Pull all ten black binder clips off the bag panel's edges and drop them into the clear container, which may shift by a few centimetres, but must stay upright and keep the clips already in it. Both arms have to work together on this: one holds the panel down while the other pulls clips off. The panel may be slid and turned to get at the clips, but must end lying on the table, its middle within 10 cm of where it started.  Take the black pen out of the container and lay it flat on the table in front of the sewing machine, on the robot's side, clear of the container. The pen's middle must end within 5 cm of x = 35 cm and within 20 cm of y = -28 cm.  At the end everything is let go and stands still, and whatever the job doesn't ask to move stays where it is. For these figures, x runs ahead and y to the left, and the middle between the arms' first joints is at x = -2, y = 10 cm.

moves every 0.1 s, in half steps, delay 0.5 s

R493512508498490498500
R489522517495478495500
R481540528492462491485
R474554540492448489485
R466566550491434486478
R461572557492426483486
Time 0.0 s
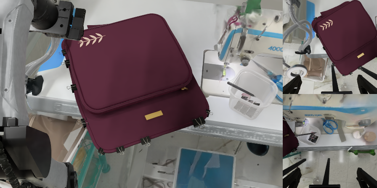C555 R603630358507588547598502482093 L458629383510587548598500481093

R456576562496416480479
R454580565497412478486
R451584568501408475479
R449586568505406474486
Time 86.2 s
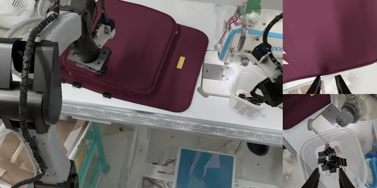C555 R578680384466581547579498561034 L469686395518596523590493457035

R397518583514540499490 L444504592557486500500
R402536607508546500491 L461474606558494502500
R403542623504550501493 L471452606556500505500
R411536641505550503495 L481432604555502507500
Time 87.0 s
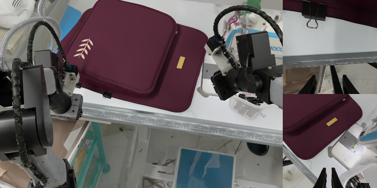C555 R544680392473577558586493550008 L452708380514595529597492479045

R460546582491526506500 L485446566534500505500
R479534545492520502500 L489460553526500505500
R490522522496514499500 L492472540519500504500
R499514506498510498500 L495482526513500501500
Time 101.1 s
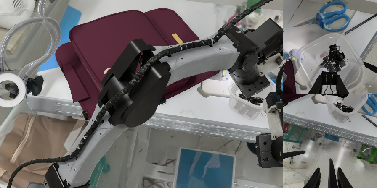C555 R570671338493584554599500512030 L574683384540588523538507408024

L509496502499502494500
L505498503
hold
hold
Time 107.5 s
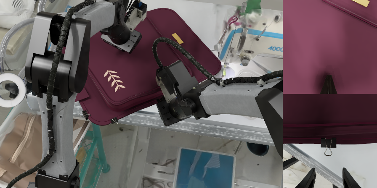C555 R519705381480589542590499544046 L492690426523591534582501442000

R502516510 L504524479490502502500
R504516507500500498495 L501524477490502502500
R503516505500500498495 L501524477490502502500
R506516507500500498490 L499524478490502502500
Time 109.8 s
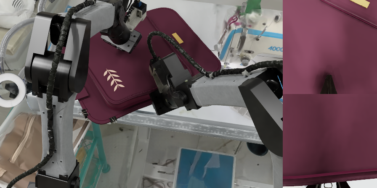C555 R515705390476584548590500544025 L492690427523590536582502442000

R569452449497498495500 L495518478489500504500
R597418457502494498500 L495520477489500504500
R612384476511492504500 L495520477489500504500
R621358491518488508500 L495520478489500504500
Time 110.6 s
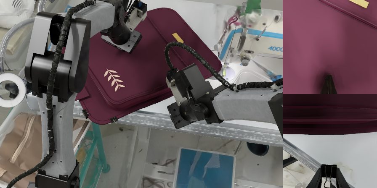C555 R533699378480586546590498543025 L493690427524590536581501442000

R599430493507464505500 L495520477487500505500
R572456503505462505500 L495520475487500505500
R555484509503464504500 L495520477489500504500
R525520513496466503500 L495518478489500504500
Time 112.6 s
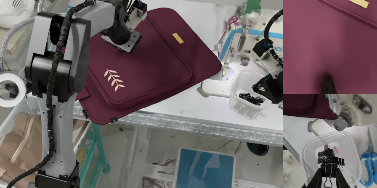C555 R578681384466582545579499561025 L493690427524590536581501442000

R502504498 L495518478489500504500
R502504498 L495518478489500504500
R502504498 L495518478489500504500
R502504498 L495518478489500504500
R498522502 L495518478489500504500
R497540507 L495518478489500504500
R496550509 L495518478489500504500
R495554513 L495518478489500504500
R497544515498500498516 L495518478489500504500
R499530513500500498516 L495518478489500504500
R498512511500500498511 L495518478489500504500
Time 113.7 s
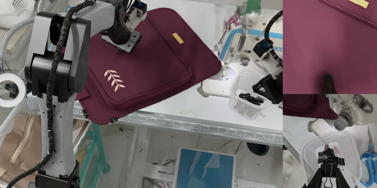C555 R578682384466582545579500561025 L493690427524590536581501442000

R499504504 L495518478489500504500
R502482498 L495520478489500504500
R505460493 L495518478489500504500
R500432490504500499500 L495518478489500504500
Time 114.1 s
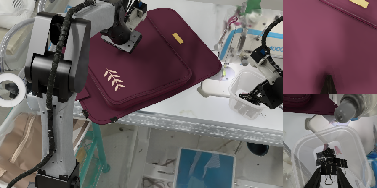C555 R578688385466582545580500560039 L493690427524590536581501442000

R494408489511500502500 L495518478489500504500
R466420476511502504500 L495518478489500504500
R440440468507504505500 L495518478489500504500
R402476459503506505500 L495518478489500504500
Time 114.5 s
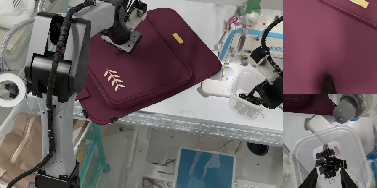C555 R578687384465583544580502560040 L493690427524590536581501442000

R378506452497508505500 L495518478489500504500
R364532457494514501500 L495518478489500504500
R361536470496520499500 L495518478489500504500
R353544482497526496500 L495518478489500504500
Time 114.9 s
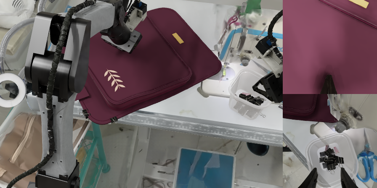C555 R575673382465579551580497560040 L493690427524590536581501442000

R351548491499530494500 L495518478489500504500
R351558499499532494500 L495518478489500504500
R351566501499532494500 L495518478489500504500
R353554511503532495500 L495518478489500504500
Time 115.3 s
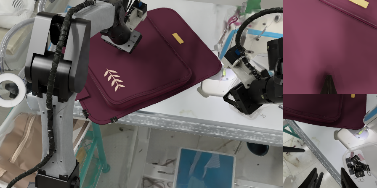C555 R549676371461580545577501564040 L493690427524590536581501442000

R349540520506530501500 L495518478489500504500
R359534521508528500500 L495518478489500504500
R373538517506526501500 L495520478489500504500
R399534513506522499500 L495518478489500504500
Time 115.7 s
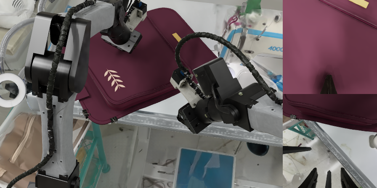C555 R522688362467586539578502563040 L493690427524590536581501442000

R417532511504518499500 L495518478489500504500
R454520514505516497500 L495518478489500504500
R481512514505512497500 L495518478489500504500
R501508512505510495500 L495518478489500504500
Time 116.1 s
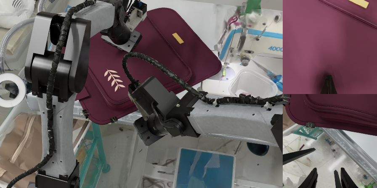C555 R498696361471588539582501557040 L493690427524590536581501442000

R502506512505508495500 L495518478489500504500
R501506512507506494500 L495518478489500504500
R501506512507504494500 L495520478489500504500
R498506511505504497500 L495518478489500504500
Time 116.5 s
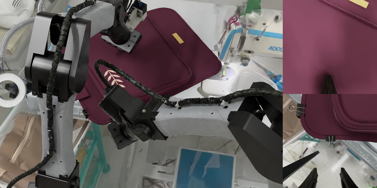C555 R488699361472587540585503553040 L493690427524590536581501442000

R499506504 L495518478489500504500
R496502503 L495518478489500504500
R496498501 L495520478489500504500
R496498501 L495518478489500504500
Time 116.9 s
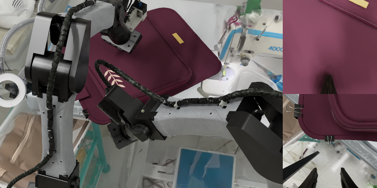C555 R488699362474587541586501551040 L493690427524590536581501442000

L495518478489500504500
L495518478489500504500
L495518478489500504500
L495520478489500504500
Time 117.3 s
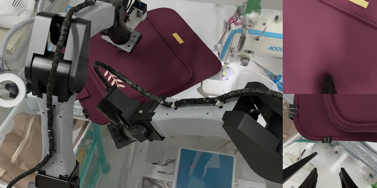C555 R489700363476587543586499550040 L493690427524590536581501442000

L495518478489500504500
L495520478489500504500
L495520478489500504500
R492506510 L495518478489500504500
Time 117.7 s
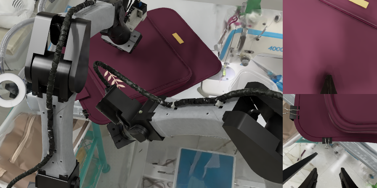C555 R488700363476587543587500550040 L493690427524590536581501442000

R484512522 L495520478489500504500
R475520536 L495518478489500504500
R470522541 L495518478489500504500
R474520542 L495518478489500504500
R478516539 L495518478489500504500
R483518528 L495518478489500504500
R490522521 L495518478489500504500
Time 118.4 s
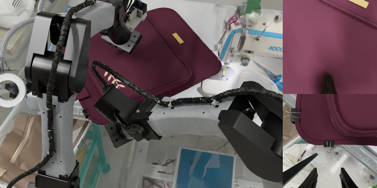C555 R485702365475587543587500550040 L493690427524590536581501442000

R496522511 L495518478489500504500
R498516509 L495518478489500504500
R497506507500496500495 L495518478489500504500
R499502506500496500495 L495520478489500504500
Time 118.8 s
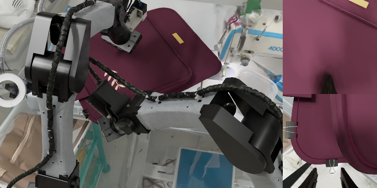C555 R481705371476587544587500549040 L493690427524590536581501442000

R499500506500496500490 L495518478489500504500
R499500506500498500490 L495520478489500504500
R500500508500498500490 L495518478489500504500
R497500507500498502490 L495518478489500504500
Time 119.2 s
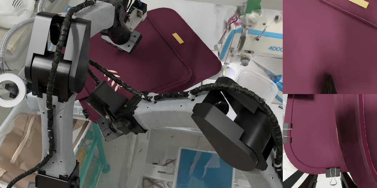C555 R481708371476587543587499550038 L493690427524590536581501442000

R495498503500498502490 L495520477489500504500
R492498502500498502490 L495520477489500504500
R492498500500498502491 L495520477489500504500
R492496502501498504495 L495520477489500504500
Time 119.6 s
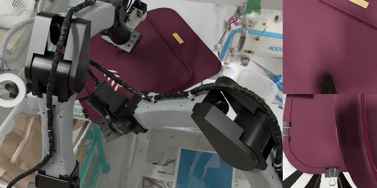C555 R481708372477587543587499550025 L493690427524590536581501442000

R494498499500498502495 L495520477489500504500
R494498499500498502495 L495520477489500504500
R494498501500498502505 L495520477487500505500
R499492496 L495520475487500505500
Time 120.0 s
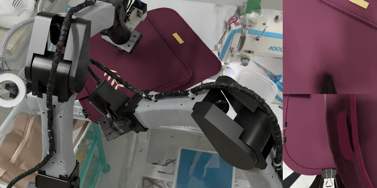C555 R482708372477587543587498550018 L493690427524590536581501442000

R502486491 L495520477489500504500
R508484480 L495520477489500504500
R515482472 L495520477489500504500
R522482461 L495520477487500505500
R530480449 L495520475487500505500
R533478442 L495518477489500504500
R529476443 L494518479489500504500
R558464474500504500500 L494518479489500504500
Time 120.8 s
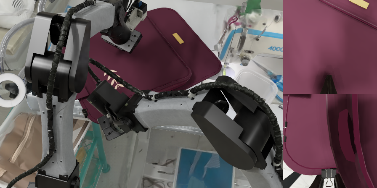C555 R482708372476587543586499550018 L493690427524590536581501442000

R594456499502506500500 L494518479489500504500
R634438525506504499500 L494518479489500504500
R659422546510502500500 L494518479489500504500
R676412549513498501500 L494520479489500504500
